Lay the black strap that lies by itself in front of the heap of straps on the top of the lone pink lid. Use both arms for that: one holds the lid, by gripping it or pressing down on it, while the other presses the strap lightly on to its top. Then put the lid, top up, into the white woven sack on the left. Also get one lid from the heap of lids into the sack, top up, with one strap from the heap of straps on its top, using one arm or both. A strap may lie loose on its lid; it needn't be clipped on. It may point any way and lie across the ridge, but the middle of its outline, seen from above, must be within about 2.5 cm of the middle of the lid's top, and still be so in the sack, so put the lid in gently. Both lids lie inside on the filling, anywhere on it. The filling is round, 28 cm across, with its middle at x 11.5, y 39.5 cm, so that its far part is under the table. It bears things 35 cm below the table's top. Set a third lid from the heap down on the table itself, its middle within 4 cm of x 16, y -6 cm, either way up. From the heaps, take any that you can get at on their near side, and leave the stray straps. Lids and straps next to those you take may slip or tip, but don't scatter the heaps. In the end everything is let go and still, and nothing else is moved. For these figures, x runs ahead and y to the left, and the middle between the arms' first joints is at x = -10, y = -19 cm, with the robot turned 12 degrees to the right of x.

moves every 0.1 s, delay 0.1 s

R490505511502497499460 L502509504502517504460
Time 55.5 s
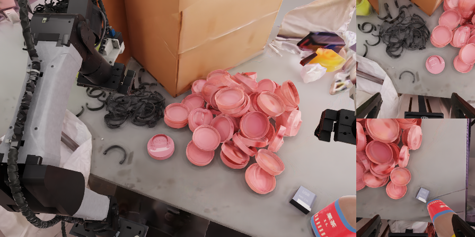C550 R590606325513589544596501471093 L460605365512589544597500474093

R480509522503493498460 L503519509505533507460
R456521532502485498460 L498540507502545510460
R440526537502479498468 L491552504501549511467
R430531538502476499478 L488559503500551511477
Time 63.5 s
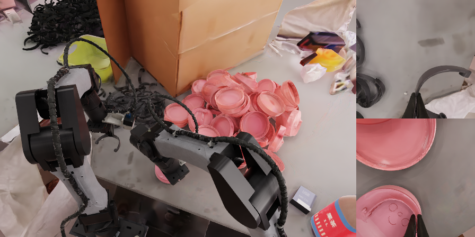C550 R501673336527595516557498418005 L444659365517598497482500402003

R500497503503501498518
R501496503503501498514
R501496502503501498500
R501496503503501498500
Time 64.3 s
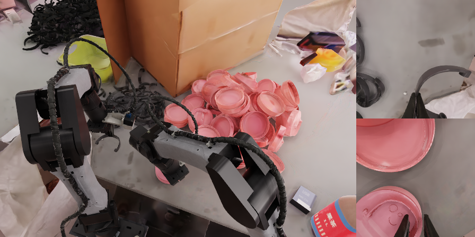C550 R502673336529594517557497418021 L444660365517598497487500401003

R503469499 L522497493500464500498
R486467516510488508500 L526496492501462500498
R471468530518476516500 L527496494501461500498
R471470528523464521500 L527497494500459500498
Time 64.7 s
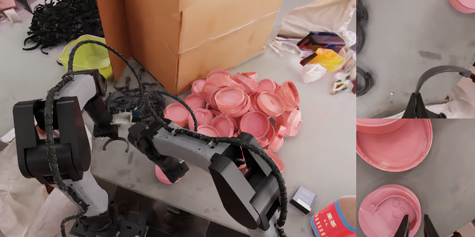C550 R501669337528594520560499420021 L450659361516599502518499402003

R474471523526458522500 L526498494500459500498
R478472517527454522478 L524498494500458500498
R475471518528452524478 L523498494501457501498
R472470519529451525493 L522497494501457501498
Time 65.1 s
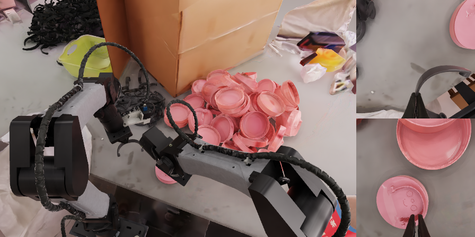C550 R500667337502591541583521449003 L459657356515599507551498414003

R471468518530450526500 L522497494502458501498
R469466515531449527500 L520498495502459501498
R469463511532448527500 L520498495502461502498
R481471511528456524500 L521498496502467501498
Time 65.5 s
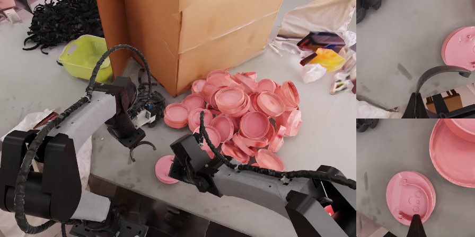C550 R500668338466581549590543490000 L467656352511599510577498437003

R493478510524463521500 L523498495503473501498
R492477509520474516500 L515499499503480501498
R486474507517481512500 L507499503503486501498
R481474505514486509500 L500500506503490501498
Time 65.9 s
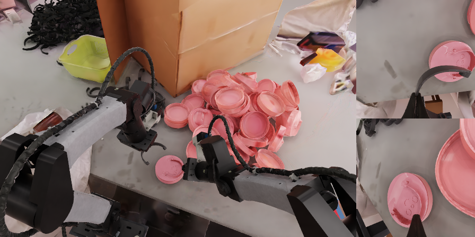C550 R503669340444568547582555518000 L474656348508599512589498454003

R484477503511489508500 L499500506503494501498
R487481503509492507500 L499500506503496501498
R489483503508493506500 L499500506503497502498
R492486503506495505500 L500500506503498501498
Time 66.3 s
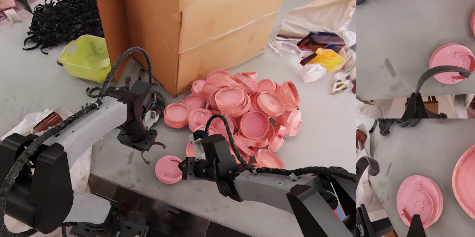C550 R500666340437563546578557528000 L474656349507599513591498460003

R495489503504497503500 L501500504
R498493502503499502500 L501500502
R500495502
R501497502
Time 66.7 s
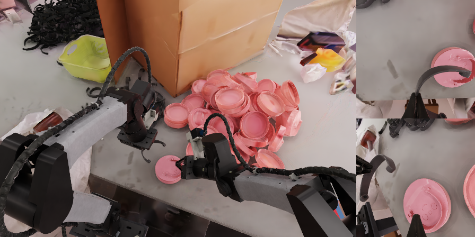C550 R498663341434559546574558533000 L474656350506599515592500461003

R501498501
hold
hold
R500500503502501501500 L509502498501486500498
R499502506504501502500 L517504496501470499498
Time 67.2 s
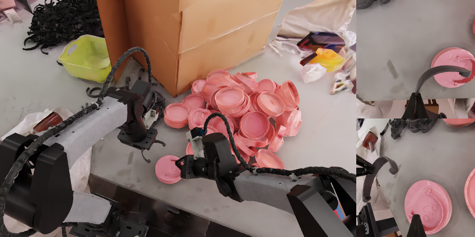C550 R498663341433558546574558534000 L474656350506599515592500462003

R500511504502501501500 L529509491502473498498
R501520503500501500500 L533514490502479498498
R502527500497501498500 L523523489500488500498
R503528498496501498500 L512528491498493502498
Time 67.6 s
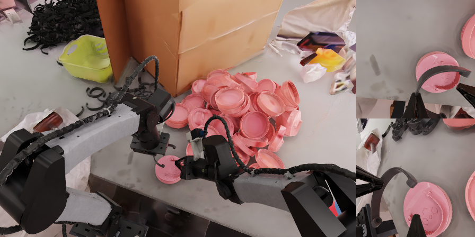C550 R498665341432556548573558535000 L484658345505598518597499477003

R502518500497501498500 L502522497498495502498
R501511501 L501511502500496501498
R501506502 L502503505
R501506502 L501502504
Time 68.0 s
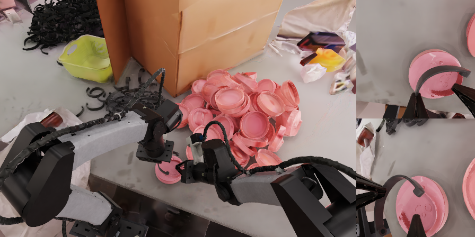C550 R499669340433558547574558534000 L486664343503599516598500481003

R501507502 L499502502
R501507502 L498502501
R501506502 L498502500
R501503502 L498502500
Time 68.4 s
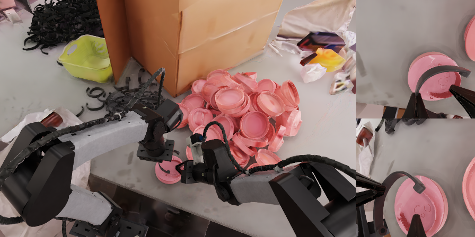C550 R499670340433559546574558534000 L486664344503598517598500482003

R501500502
R501500502
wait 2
L501503498499504501498
L502505497499507501498
L502506496499509501498
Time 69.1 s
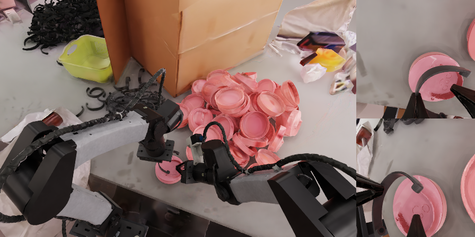C550 R499671341434559546574558533000 L486665344502599516598501482003

L503507497500508500498
L503507499500506499498
L504505500500504499498
L504506501500503499498
